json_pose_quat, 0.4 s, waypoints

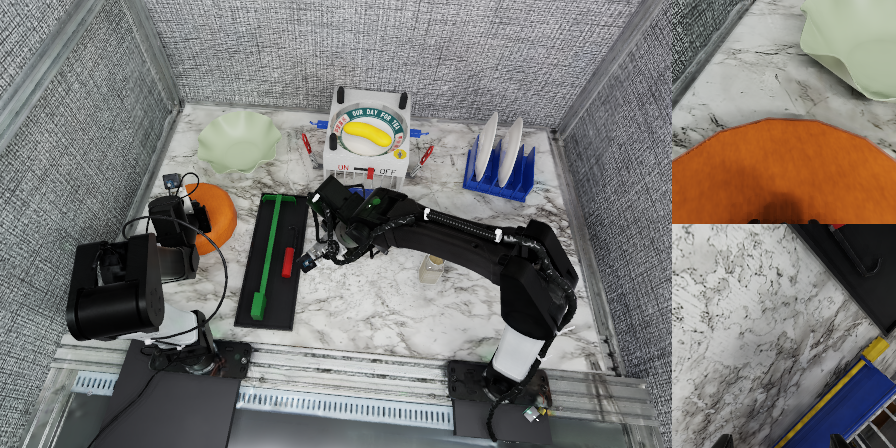R 254 36 127, 38 19 -91, 66 63 41, 45. L 332 405 80, 85 25 -46, 29 -96 0, 21. Camera -161 22 871, 51 3 -86, 9 -100 1
{"right": {"position": [0.254, 0.036, 0.127], "rotation": [0.139, 0.393, 0.893, 0.168], "gripper": 0.045}, "left": {"position": [0.332, 0.405, 0.080], "rotation": [0.074, -0.847, -0.126, -0.512], "gripper": 0.021}}

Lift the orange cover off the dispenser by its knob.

{"right": {"position": [0.233, 0.080, 0.112], "rotation": [0.143, 0.230, 0.959, 0.084], "gripper": 0.044}, "left": {"position": [0.334, 0.404, 0.075], "rotation": [0.077, -0.828, -0.118, -0.543], "gripper": 0.000}}
